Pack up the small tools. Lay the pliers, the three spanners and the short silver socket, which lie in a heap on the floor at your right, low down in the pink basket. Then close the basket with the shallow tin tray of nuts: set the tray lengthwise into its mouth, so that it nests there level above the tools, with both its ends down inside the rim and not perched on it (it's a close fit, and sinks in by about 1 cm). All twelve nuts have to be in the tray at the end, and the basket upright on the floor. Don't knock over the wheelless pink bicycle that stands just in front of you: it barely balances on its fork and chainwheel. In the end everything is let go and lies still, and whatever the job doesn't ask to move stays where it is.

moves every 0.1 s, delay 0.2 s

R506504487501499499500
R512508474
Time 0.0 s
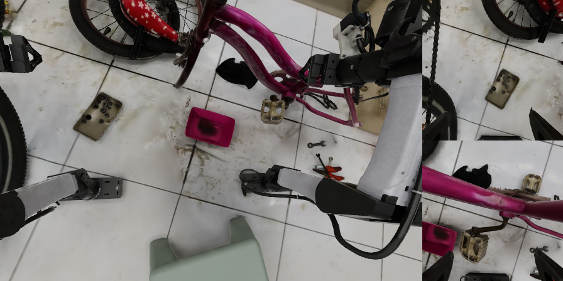C575 R588608327496589545600503503092 L411605321498587548600501504092

R511504473503498499500
R510500472506494498500
R510503469507492497500
R512506469506491495500
R510505472507490494500
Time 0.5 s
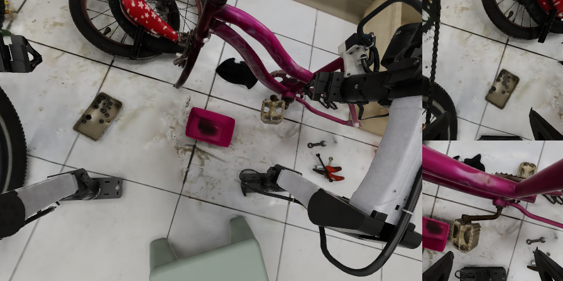C575 R595613315499590544600501500092 L411605321498587548600501504092

R510506476506489492500
R511508478505489492500
R512508480503489490460
R514509482502489489460
R516511482499489489460
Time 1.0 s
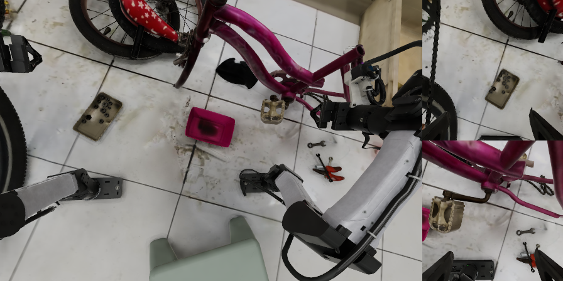C575 R602617303505588547600493504070 L411605321498587548600501504092

R519513481496490489470
R522516481493490491482
R525519480490491493500
R522517484490492495500
R524520485487492498500
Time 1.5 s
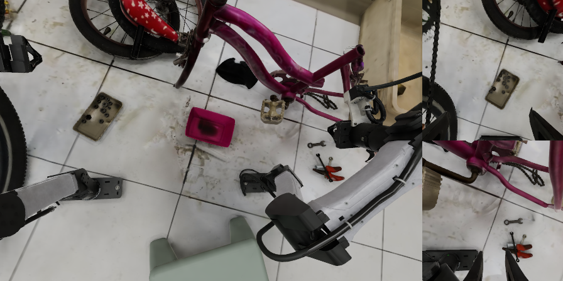C575 R610624294511590541598483510023 L411605321498587548600501504092

R527522484485493501500
R527522485486494502500
R528524485485494504500
R529525485485494505500
R526520487488495504500
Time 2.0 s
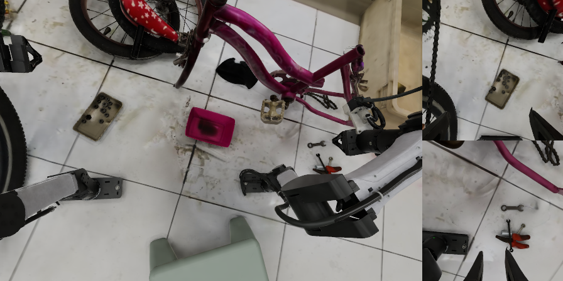C575 R620634288503597523598493519023 L411605321498587548600501504092

R526521488491495501500
R527523489494494498500
R527529488494494499500
R516522490494495501500
R513525491495495500500
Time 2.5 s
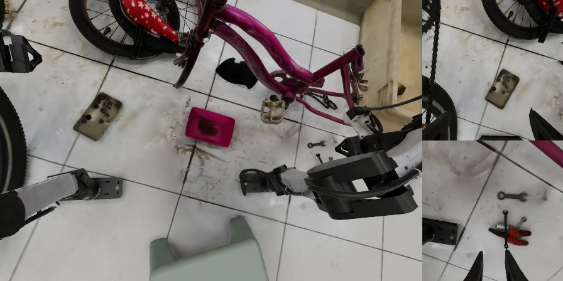C575 R630645284497599510597501523023 L411605321498587548600501504092

R515529492495495497500
R514533491495496499500
R509532492495496500500
R507528493495496499500
R505524494496497499500
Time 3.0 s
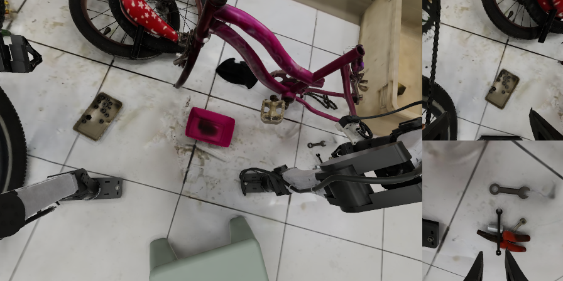C575 R636658282497600504596501528023 L411605321498587548600501504092

R504520495496497499500
R503513497497498499500
R502511497
R502510498
R501510499
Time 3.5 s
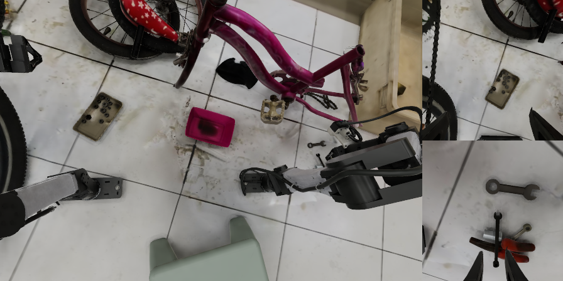C575 R637666281498600501596501529023 L411605321498587548600501504092

R501510499
R502510500
R502510500
R501508499
R501505499
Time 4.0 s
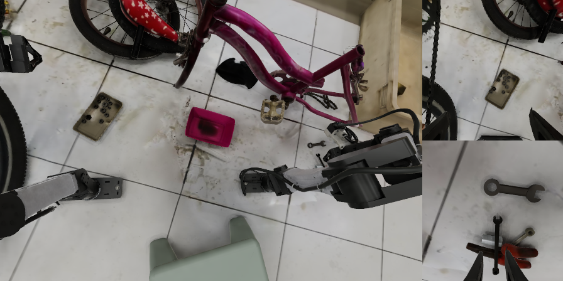C575 R637669280499600500596501529023 L411605321498587548600501504092

R501502500
R502502500
R502502500
R502502500
R502501500
R502501500
R502501500
R502501500
R502501500
R502501500
hold
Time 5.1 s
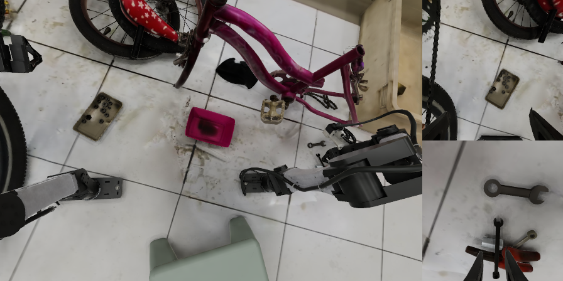C575 R637671280498600500596502529023 L411605321498587548600501504092

hold
hold
hold
R502508499500501500500
R503515498500503500500
R501516497500503501500
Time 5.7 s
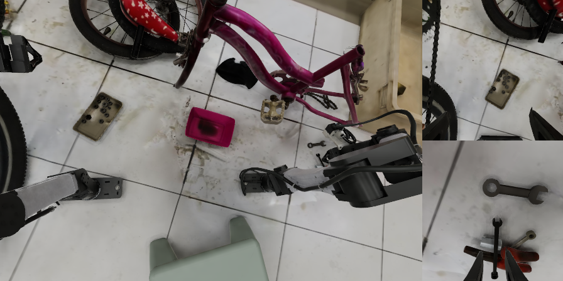C575 R638671281500600500595500530023 L411605321498587548600501504092

R499514496500504502500
R500512496500503501500
R499511497500503501500
R499510497500503501500
R499506498
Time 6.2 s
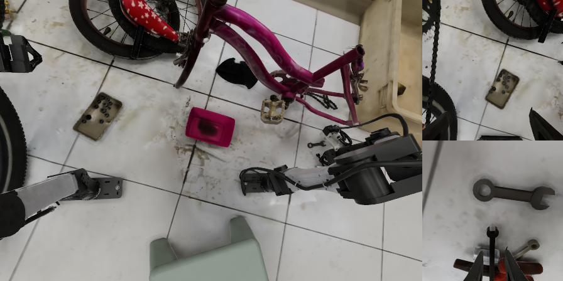C575 R638677280499600500596501529023 L411605321498587548600501504092

R499506498
R499506498
R499508498
R499506498
R499503498
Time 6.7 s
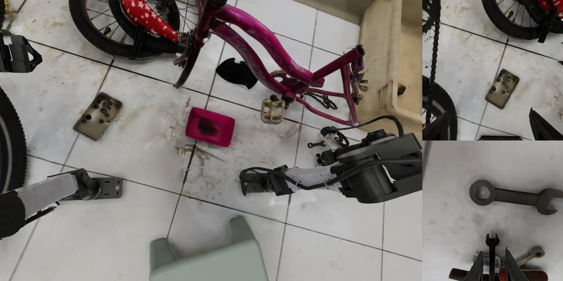C575 R638680280499600500596501529023 L411605321498587548600501504092

R499501498
R499501498
R499501498
hold
hold
hold
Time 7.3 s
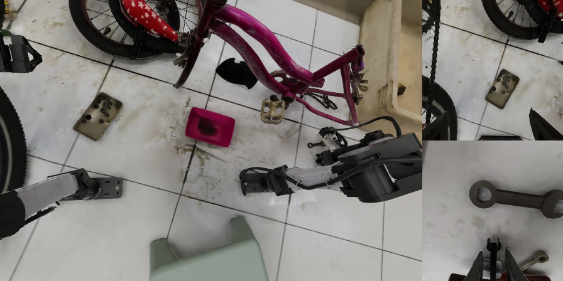C575 R638681280499600500596501529023 L411605321498587548600501504092

hold
hold
hold
R500499500500501500478
R500499500500500500478
R501499500500500500495
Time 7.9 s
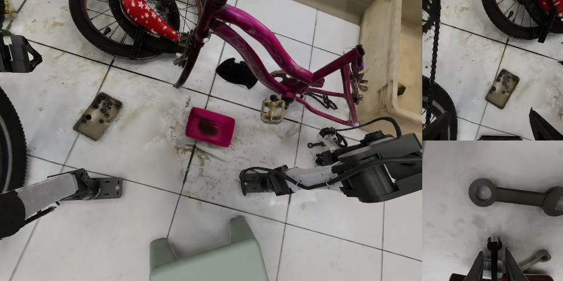C575 R638681279498600500596501527007 L411605321498587548600501504092

R501499500500500500495
R501499500500500500495
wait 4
R511479504502500494495
R522458508504500489495
R523443508504499488495
R519437508504499488495
R506440505503496492495
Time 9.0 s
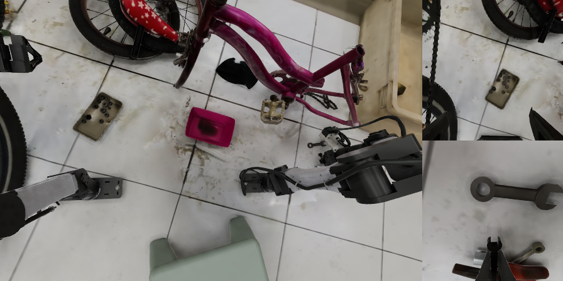C575 R641673280502600501596498527007 L411605321498587548600501504092

R500441505502493494495
R493439509503491494495
R489439512503489494495
R475442516504487494495
R465445520505486494495
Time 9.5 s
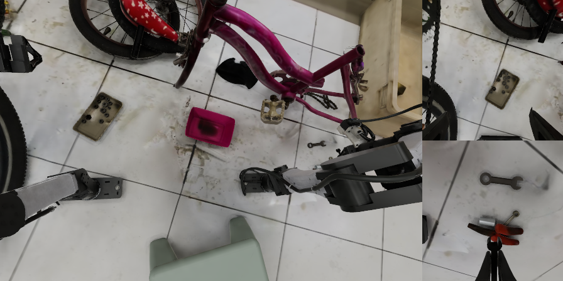C575 R637651280503600502595497531007 L411605321498587548600501504092

R462455522508487492495
R466464524510489490495
R469473522511492491495
R466478521512493493495
R462482521513493495495
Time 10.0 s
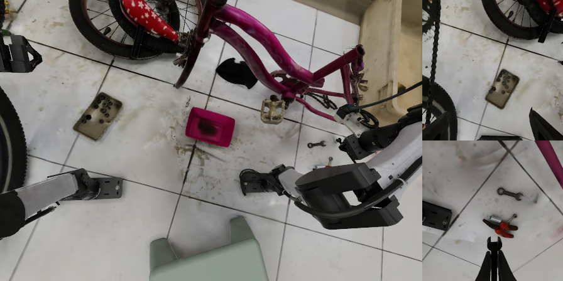C575 R623635286511599509588486546007 L411605321498587548600501504092

R465487517511494497495
R462491515511494500495
R458494515511493501495
R465496512510494502495
R463496510510494504495
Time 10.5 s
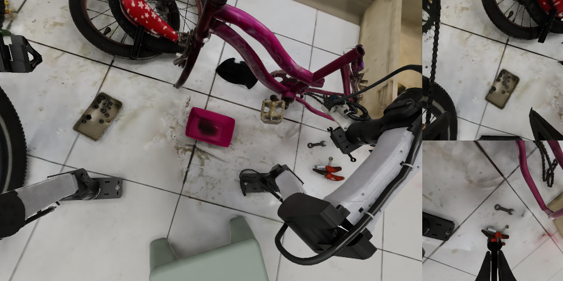C575 R610629293517596523580473553007 L411605321498587548600501504092

R460497511509492506495
R454498511509490508495
R453498509508490509495
R454499506506491510495
R455499504505491511495
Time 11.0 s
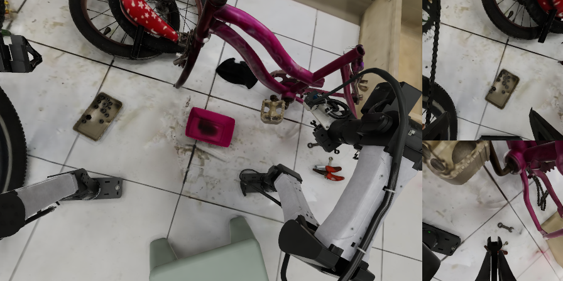C575 R595627297511592537573468560007 L411605321498587548600501504092

R457500502503491511495
R458500501501491511495
R458501501498491511495
R459501501496491510495
R459502502494492509495
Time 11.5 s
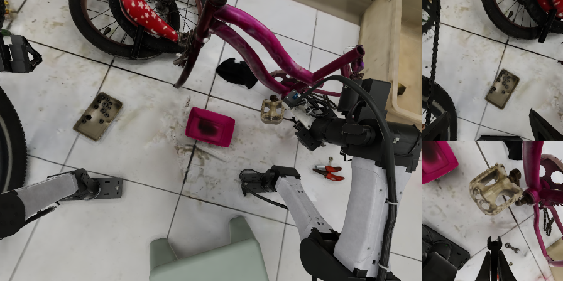C575 R579626298495592540566473570007 L411605321498587548600501504092

R460501503493492508495
R458499505492492506495
R456497507492492504495
R454498508491493502495
R455499509491495500495
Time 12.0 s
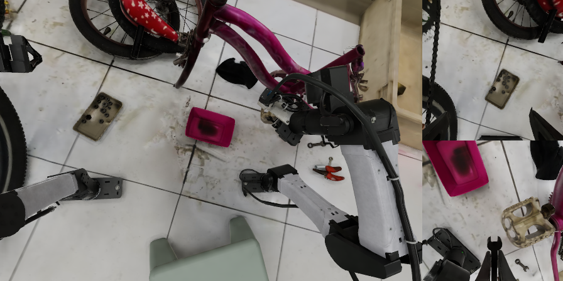C575 R563630299485596525555487583007 L411605321498587548600501504092

R466498507494497500495
R467499508495497499495
R464498510497495499495
R467500510497495499495
R467503511498495499495
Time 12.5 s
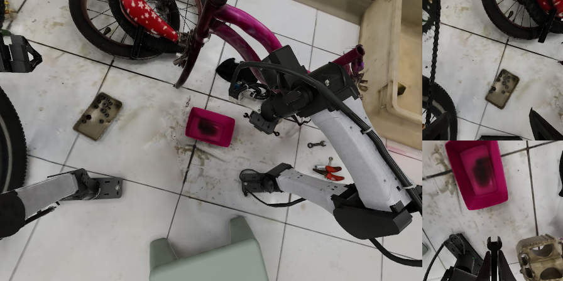C575 R547633303488599509547498588007 L411605321498587548600501504092

R463503514500494500495
R460504516501493500495
R460510514501493501495
R461512513502493502495
R461514511502492502495
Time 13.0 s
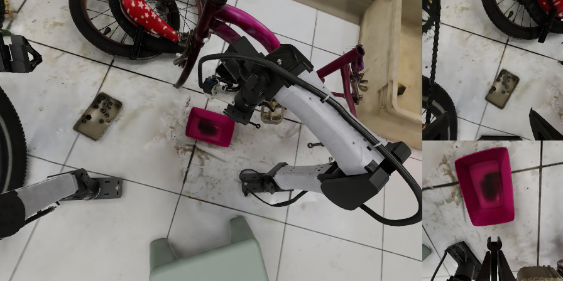C575 R534639308491600502540502592007 L411605321498587548600501504092

R470508508502494502495
R473512505502493503495
R472517505503492504495
R470526503502491503495
R481523497500492500495
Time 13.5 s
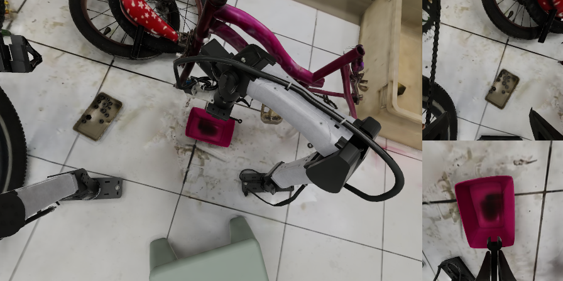C575 R522646313488599504534500594007 L411605321498587548600501504092

R490525495499493499495
R493523497500494500495
R494525498500494500495
R495523497499494499495
R496515496499495500495
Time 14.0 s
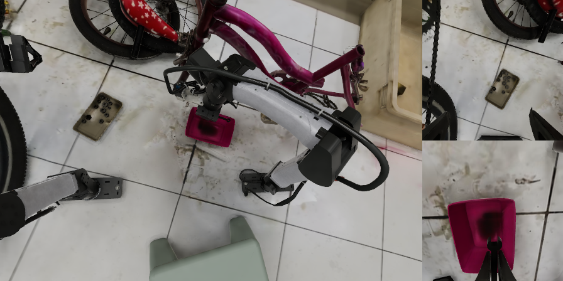C575 R517656314487599504530499595007 L411605321498587548600501504092

R497512496499496500495
R498511496500496500495
R498512497499497500495
R499512497
R499511498
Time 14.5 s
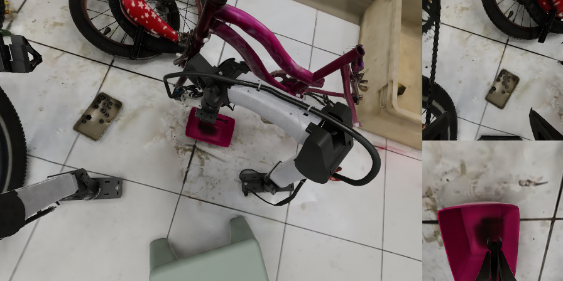C575 R517662314488599504528500596007 L411605321498587548600501504092

R499511497
R499509497
R499507497
R499504497
R499503498
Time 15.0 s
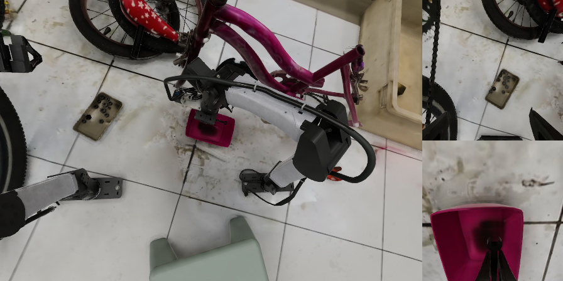C575 R517665314488599504528500596007 L411605321498587548600501504092

R499503498
R499503498
R499503497
R499503497
R499502498
R498501498
R498501498
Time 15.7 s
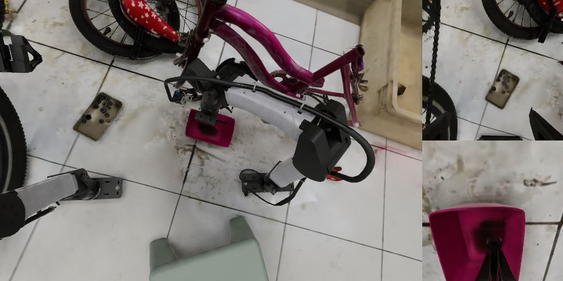C575 R517665314489599503527500596007 L411605321498587548600501504092

R498501498
R498501498
R498501498
R499501498
R499501498
R499500498
R498500498
R498500498
R498500498
R498500498
R499500498
hold
R498512500
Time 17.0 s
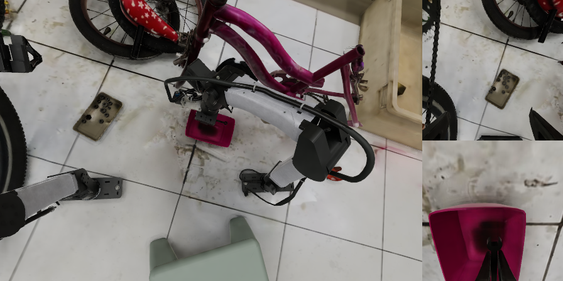C575 R517666314488599503526500597007 L411605321498587548600501504092

R497522500
R500523498499501500495
R502521497
R500516498
R499515498
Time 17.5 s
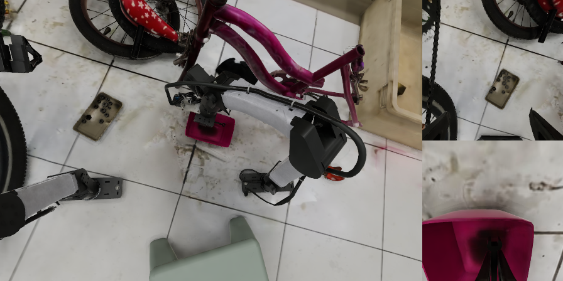C575 R517673314487599504526500597007 L411605321498587548600501504092

R500513498
R500509499
R500507499
R500507499
R500508498
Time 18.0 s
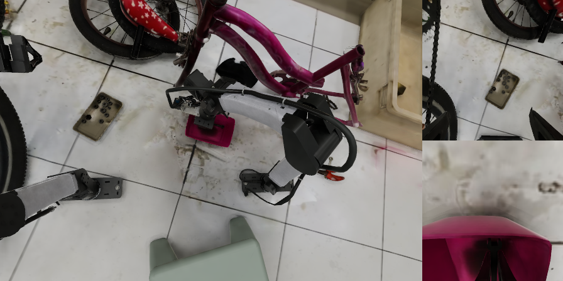C575 R517678314487599504526500597007 L411605321498587548600501504092

R500509498
R500507498
R500504499499501500514
R500502499500501500510
R499501499500501500506
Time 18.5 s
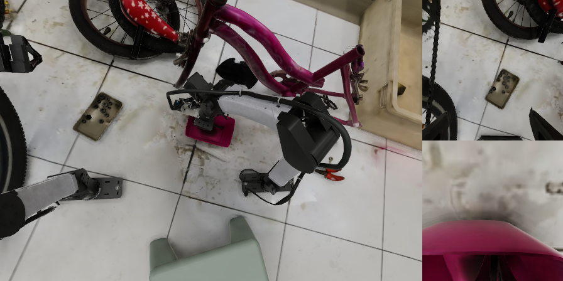C575 R517681314488599503526500597009 L411605321498587548600501504092

R500501499
hold
hold
hold
hold
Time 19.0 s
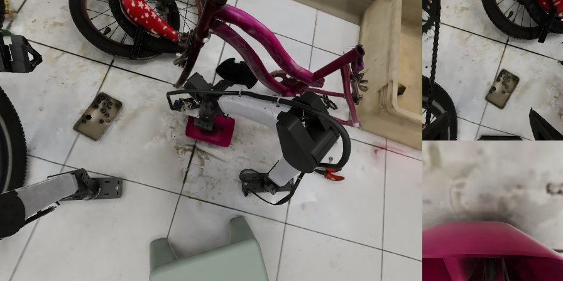C575 R517681314487599504526500597016 L411605321498587548600501504092

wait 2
R493477506503500503500
R487454513507500507500
R484435515508503508500
R483421516509505510500
R490421510507512508500
R497426505505518506500
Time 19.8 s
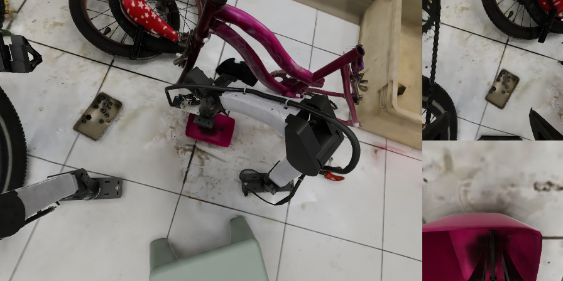C575 R516669315486599505529500596016 L411605321498587548600501504092

R507430500504524505500
R513431497505526505500
R525434491505528504540
R535437488505528503540
R539450489505526503536
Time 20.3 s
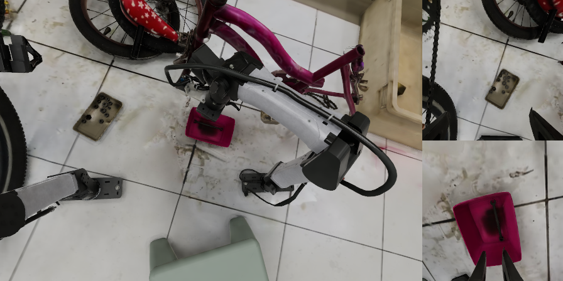C575 R521646311487599506552502585038 L411605321498587548600501504092

R538462493506524503518
R539472492505521502508
R528482495504515500500
R531487493504515500500
R536490491504517501500
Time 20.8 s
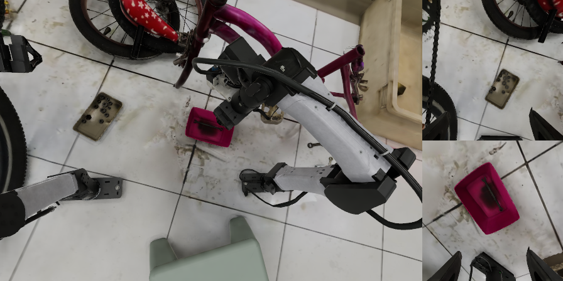C575 R535632305488599511574502568073 L411605321498587548600501504092

R538490491505517501500
R539488492507518503500
R542491491508520503500
R532493493506515501500
R533493494507515501500
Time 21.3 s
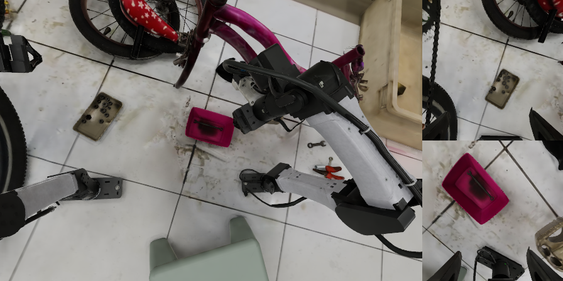C575 R548630302487598517587503549073 L411605321498587548600501504092

R538495495508518501500
R533496495507515501500
R534495495508515501500
R538497495507518500500
R542497494507521499500
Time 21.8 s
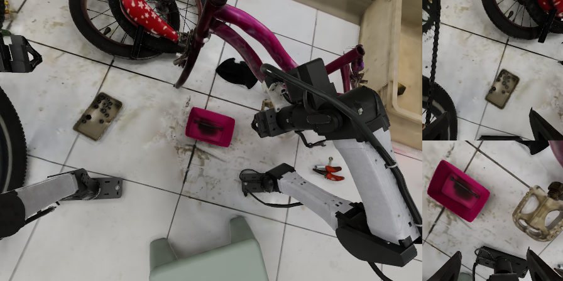C575 R561628300487595527595504530073 L411605321498587548600501504092

R541495494508522499500
R539497494506522498500
R538498494505522498500
R537499494502522497500
R537499494501522497500
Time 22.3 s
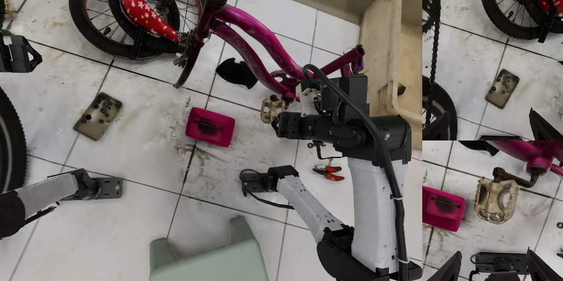C575 R578627298499592539600505492073 L411605321498587548600501504092

R536500494500521497500
R536500492499522497500
R536502491497521498500
R537503491496522499500
R537504490494521499500
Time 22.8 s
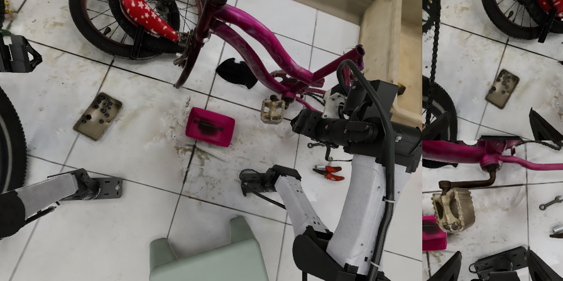C575 R592627297511593536592504461073 L411605321498587548600501504092

R536503489494520500500
R537502487494520501500
R538501486494520501500
R538500485495519502500
R539499484495519502500
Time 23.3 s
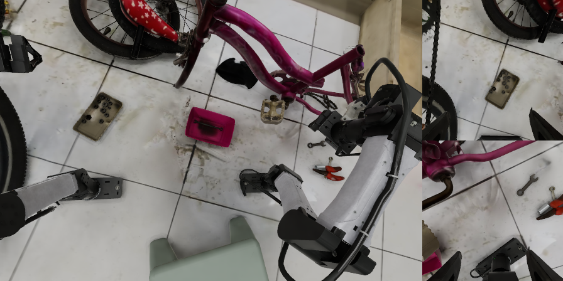C575 R608633292515597518571502429073 L411605321498587548600501504092

R539500483495518503500
R539501482494517504500
R528497487497510501500
R527498486497510501500
R531499483497511501500
